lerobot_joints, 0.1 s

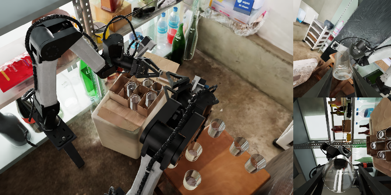R joints 10 118 51 64 -70 91, 391 0 277, 16 99 -1, -6 0 -100, 75. L joints -5 109 40 67 63 -38, 387 46 288, 37 -93 -1, -71 -29 64, 45. Camera -32 -327 960, 39 40 -83, 72 -69 0
{"right_j1.pos": 10.0, "right_j2.pos": 117.6, "right_j3.pos": 51.1, "right_j4.pos": 64.0, "right_j5.pos": -70.5, "right_j6.pos": 90.9, "right_grip.pos": 80, "left_j1.pos": -5.1, "left_j2.pos": 109.5, "left_j3.pos": 40.4, "left_j4.pos": 67.1, "left_j5.pos": 63.1, "left_j6.pos": -38.0, "left_grip.pos": 48}

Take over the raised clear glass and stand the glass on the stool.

{"right_j1.pos": 9.8, "right_j2.pos": 117.5, "right_j3.pos": 52.7, "right_j4.pos": 63.1, "right_j5.pos": -68.6, "right_j6.pos": 91.0, "right_grip.pos": 80, "left_j1.pos": -5.1, "left_j2.pos": 109.1, "left_j3.pos": 40.4, "left_j4.pos": 67.1, "left_j5.pos": 62.6, "left_j6.pos": -38.0, "left_grip.pos": 0}
